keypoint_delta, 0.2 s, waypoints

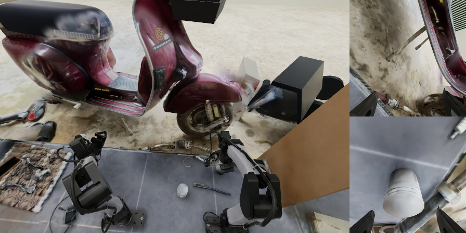R 283 800 362, 15 98 9, -16 -7 98, 80. L -429 733 492, 1 40 92, 45 -82 35, 85. Camera 1146, 0 74 68, 100 -1 0

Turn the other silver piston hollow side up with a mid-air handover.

R500527506504493480503508489 L502493499509490500503499503
